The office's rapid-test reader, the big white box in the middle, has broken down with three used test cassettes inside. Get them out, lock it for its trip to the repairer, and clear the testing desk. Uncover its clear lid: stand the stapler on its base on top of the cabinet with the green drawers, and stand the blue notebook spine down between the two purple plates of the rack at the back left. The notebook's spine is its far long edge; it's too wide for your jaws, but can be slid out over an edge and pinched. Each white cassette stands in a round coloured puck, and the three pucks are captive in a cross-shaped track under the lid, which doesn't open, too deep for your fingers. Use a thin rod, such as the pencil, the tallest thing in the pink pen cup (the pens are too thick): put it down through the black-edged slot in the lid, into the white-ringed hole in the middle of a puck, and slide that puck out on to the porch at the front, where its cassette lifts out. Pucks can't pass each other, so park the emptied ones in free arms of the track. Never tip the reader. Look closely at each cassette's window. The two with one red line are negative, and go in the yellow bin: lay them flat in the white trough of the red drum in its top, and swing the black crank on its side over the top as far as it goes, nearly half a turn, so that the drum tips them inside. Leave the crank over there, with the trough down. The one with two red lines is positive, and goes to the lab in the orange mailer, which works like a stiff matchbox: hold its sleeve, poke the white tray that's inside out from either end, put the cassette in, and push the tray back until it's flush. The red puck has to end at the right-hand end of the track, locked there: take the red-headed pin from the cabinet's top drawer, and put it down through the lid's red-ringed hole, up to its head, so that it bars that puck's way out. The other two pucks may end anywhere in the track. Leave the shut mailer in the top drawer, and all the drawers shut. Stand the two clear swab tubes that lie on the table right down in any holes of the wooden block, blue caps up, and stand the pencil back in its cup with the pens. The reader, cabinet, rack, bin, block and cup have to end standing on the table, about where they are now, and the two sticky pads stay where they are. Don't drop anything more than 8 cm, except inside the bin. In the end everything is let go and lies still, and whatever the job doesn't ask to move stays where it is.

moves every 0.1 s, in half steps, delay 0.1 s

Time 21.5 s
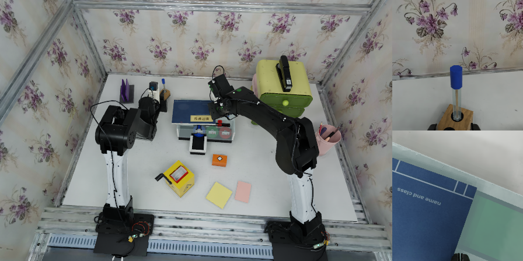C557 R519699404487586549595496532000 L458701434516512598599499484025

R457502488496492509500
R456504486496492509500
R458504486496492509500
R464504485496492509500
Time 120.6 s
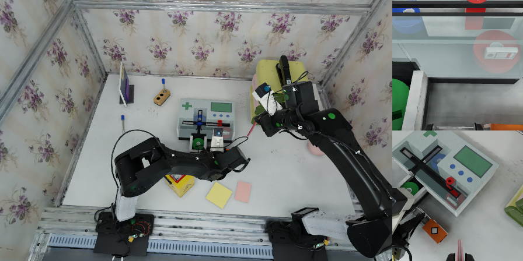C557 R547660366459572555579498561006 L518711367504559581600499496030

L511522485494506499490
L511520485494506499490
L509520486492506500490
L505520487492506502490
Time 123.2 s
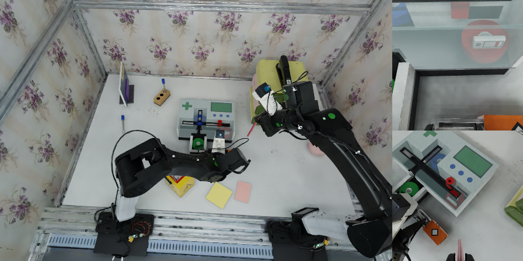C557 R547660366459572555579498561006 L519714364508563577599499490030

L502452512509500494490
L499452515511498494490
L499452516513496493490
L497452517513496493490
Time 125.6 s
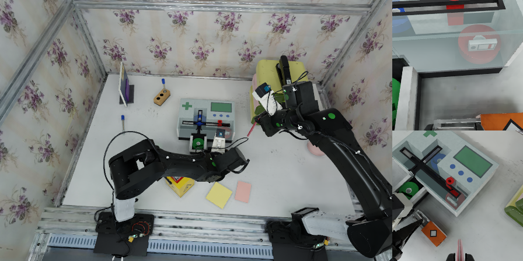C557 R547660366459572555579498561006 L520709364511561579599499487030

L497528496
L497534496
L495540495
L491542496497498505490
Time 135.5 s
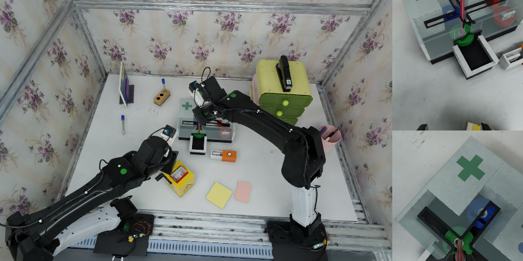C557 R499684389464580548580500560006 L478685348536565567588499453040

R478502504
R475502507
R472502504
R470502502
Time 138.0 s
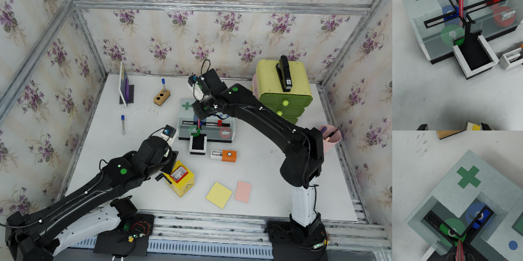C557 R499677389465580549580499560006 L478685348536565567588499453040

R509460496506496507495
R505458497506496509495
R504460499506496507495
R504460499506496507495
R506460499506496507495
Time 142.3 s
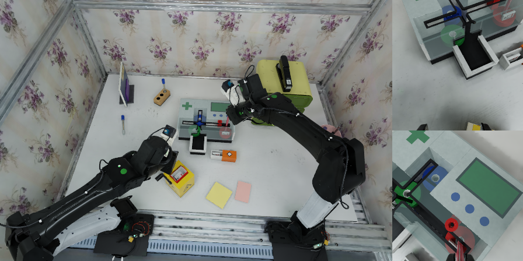C557 R528681388463579548580500561006 L478685348536565567588499453040

R503486495
R503486495
R503486495
R503486495
R503484495
R501484496
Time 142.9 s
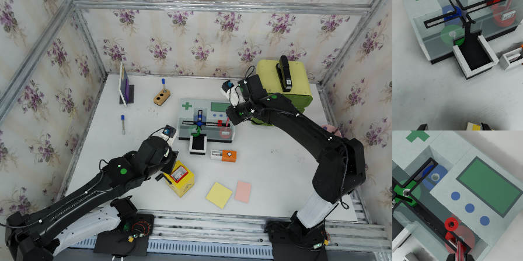C557 R528681388463579548579500561006 L478685348536565567588499453040

R501488496
R502496498
hold
R500504500
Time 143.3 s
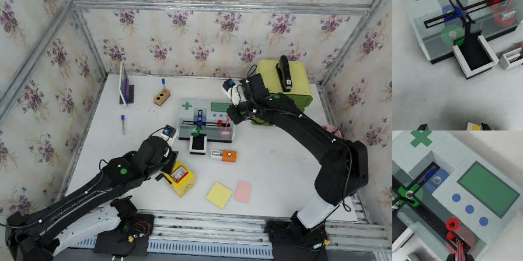C557 R528679387461578549579500561006 L478685348536565567588499453040

R500504500
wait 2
R500504500
hold
R500504500
hold
R500506500496500499495
R500510502
R501510504
R499512506
R497514507496500499495
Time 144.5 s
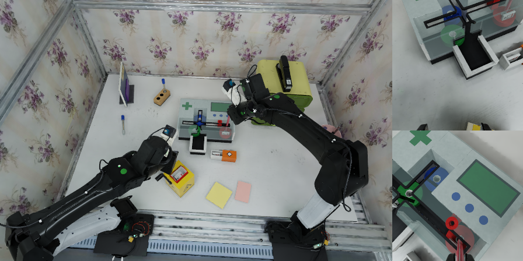C557 R528679387462578549579500561006 L478685348536565567588499453040

R497518507
R493524507493500497495
R491530508493500497495
R489528506493500497495
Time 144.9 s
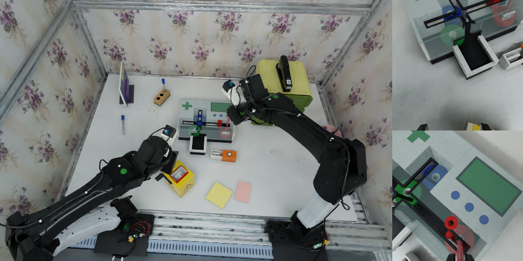C557 R528682388462580548579501561006 L478685348536565567588499453040

R489518506496502499495
R475508505
R459504508
R445504509
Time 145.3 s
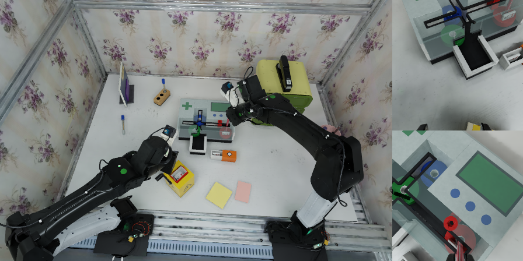C557 R527684388463581546579501561006 L478685348536565567588499453040

R438502508
R440502508500506498495
R442502508500508498495
R444502507500508498495
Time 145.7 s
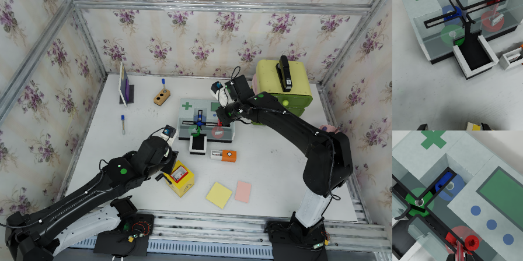C557 R518684389462581546578501563006 L478685348536565567588499453040

R448502506498508498495
R448504506498506498495
R446506507498506498495
R446506505500506498495
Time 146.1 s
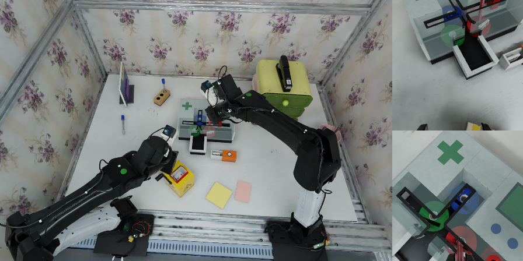C557 R509684389462581546578501562006 L478685348536565567588499453040

R446506505500506498495
R462504504500506498495
R468504504
R473504506500504500495
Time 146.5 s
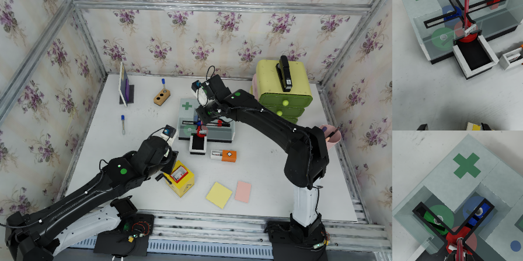C557 R501684390463581546578500562006 L478685348536565567588499453040

R480500502
R487496498
R494494493502504502495
R496494489502506502495
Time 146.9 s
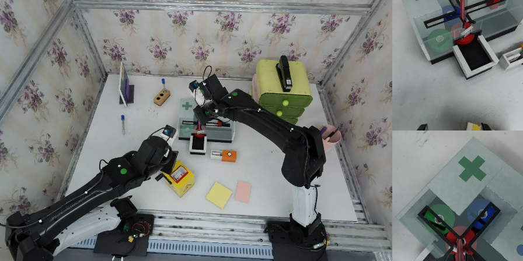C557 R499684389463581546578501562006 L478685348536565567588499453040

R496494489504506501495
R497492484504504501495
R498492480
R497494476
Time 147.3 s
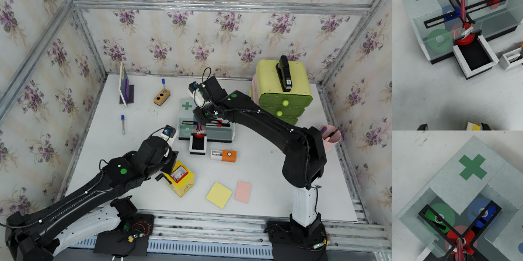C557 R499684388463580547579500562006 L478685348536565567588499453040

R497494474
R498494480
R499494486
R500494490
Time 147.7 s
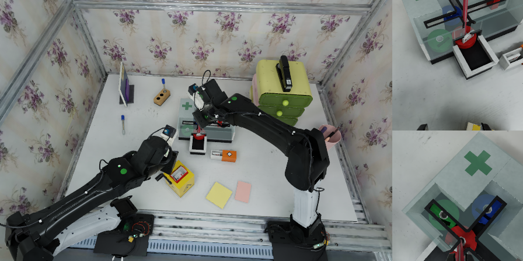C557 R499684386463580547578500562006 L478685348536565567588499453040

R500494492
R498496492
R499496496
R502494500
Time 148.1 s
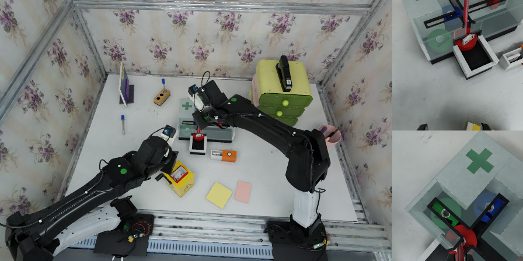C557 R499684385463580547579500561006 L478685348536565567588499453040

R502494502
R500496502
R500496502
R502496502
R502496502
hold
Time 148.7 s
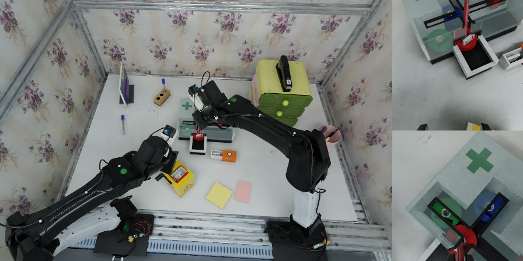C557 R499684385463580548579500561006 L478685348536565567588499453040

hold
hold
hold
R500500482 L500500500500500500506
R499500464500502500495 L500502500500500500506
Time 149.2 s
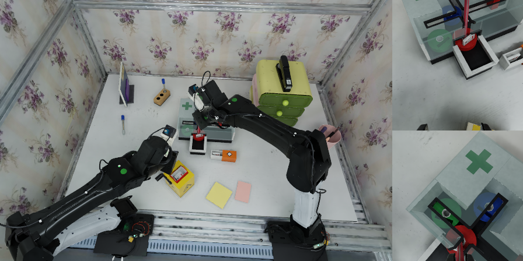C557 R499684385463580548579500561006 L478685348536565567588499453041

R497496445
R494494438
R494498452498502502495
R494502471
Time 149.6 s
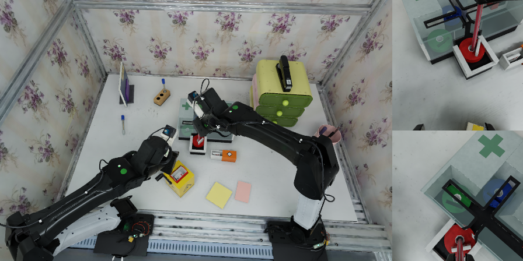C557 R499683375463580547579500562006 L478685348536565567588499453046

R495504487498502500495
R496506491
R497504496 L517504503504496497500
R500506502 L534508505505492497500
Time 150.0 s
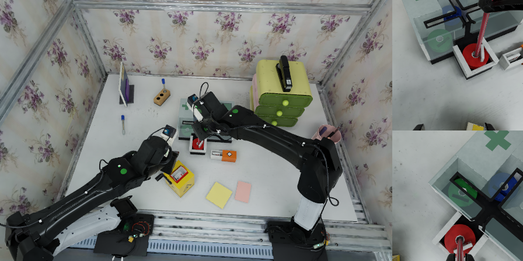C557 R498683373464580547579500561006 L478685348537564567588499453046

R502492502500500502495 L545512509507486496500
R504478499503500504495 L542514516509478496500
R509450496506500507495 L533512520509474496500
R517426494506500509495 L525504522511474494500
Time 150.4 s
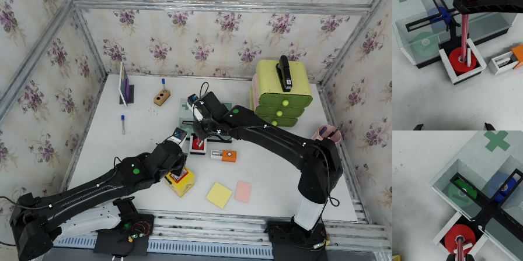C557 R499682373463580548579500561006 L486688348536564568589500454046

R520410496508500509495 L521494522513474491500
R514426499506500507495 L512490520511478494500
R535446501505500505495 L514490518511480494500
R560468496 L518486517513480493500
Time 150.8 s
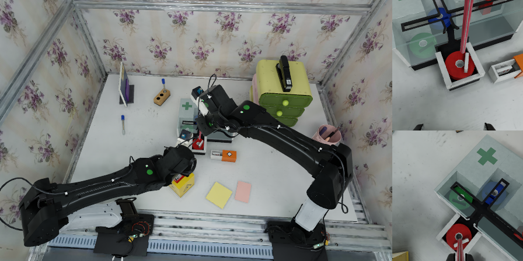C557 R501670371460576551579501561006 L490690349530562572592500461046

R582480492502498500495 L526486517513482493500
R564490491 L518488517511484496500
R559492488500494498495 L511488516509484494500
R557496489500492498495 L509490514509484494500
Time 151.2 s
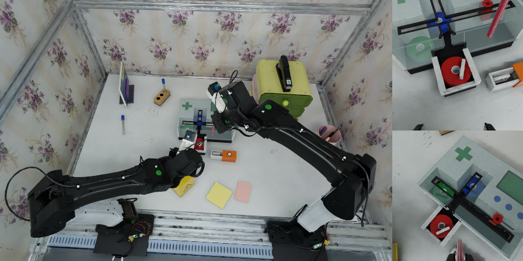C557 R514665371461574555582500558006 L494691351527560575594500466046

R573500485500492498495 L511494512509486496500
R559498488500492498495 L508494511508488498500
R557492489500492500495 L506494511509488496500
R557494489500490500495 L508494511509486496500
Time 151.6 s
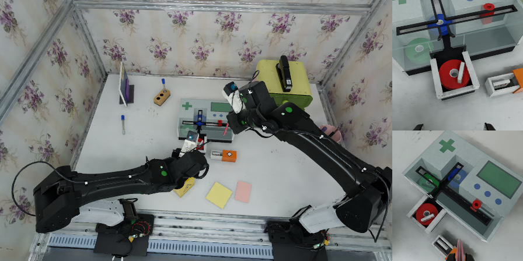C557 R526663370462573556582499557006 L496692351525558577595500469046

R566500485498490498495 L510498510509486496500
R554500487498490498495 L506498509508488498500
R540498488498488500495 L504494509508488498500
R532504487498488500495 L504490509508490498500
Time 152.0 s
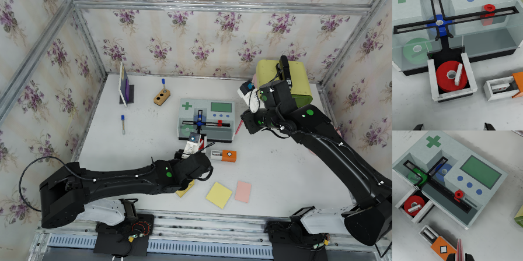C557 R537660368462572558582498557006 L498694352523557579596499473046

R528508488496488499495 L504492507508490498500
R527506491498490498495 L504494507506490499500
R519504492498490500495 L502494508506492499500
R513506491498490500495 L502494508506492501500
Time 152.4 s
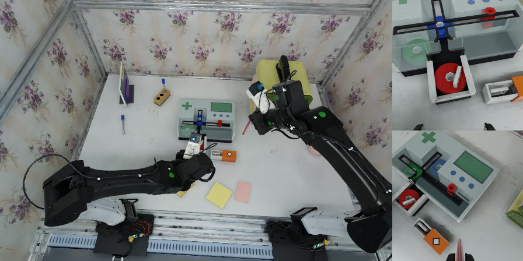C557 R543659367461572558582497558006 L499694352522556580597498475046

R511506494496492501495 L499494506506492501500
R507506494496492501495 L499494506506492501500
R509506496496492501495 L499494506506492501500
R509504496496492501495 L499494506506494501500
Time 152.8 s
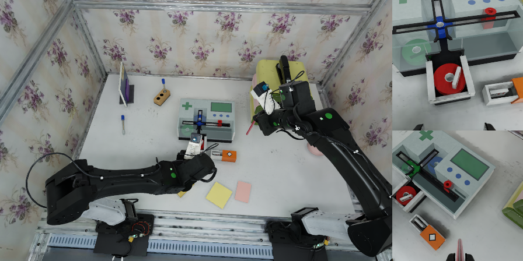C557 R546659367461572558581497558006 L499694352521555581597498476046

R505506495496492503495 L499494506506494501500
R499506496496492503495 L499492504504494501500
R493508497496492503495 L497494505504494501500
R491508498496494501495 L496494503505494503500
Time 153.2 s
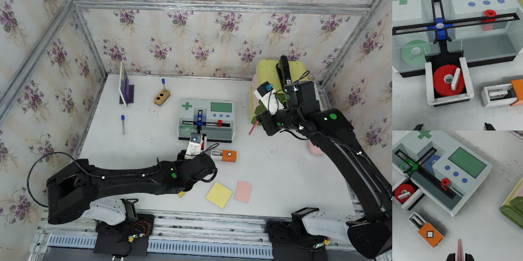C557 R548659366461572558581497559006 L500694353521554581597497477046

R492508500496494501495 L495494503505496503500
R492508500496494501495 L495496503505496503500
R494508499496494501495 L495498503
R494508501
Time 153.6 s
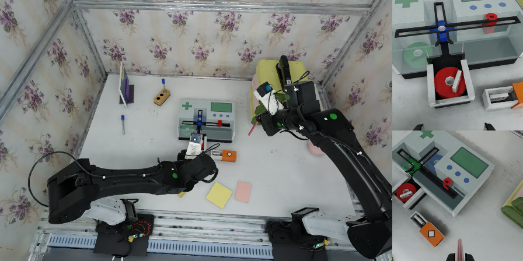C557 R548659366460572557580498560006 L499694353519553583598498478046

R496506503
R499506504
R500502502
R500498502
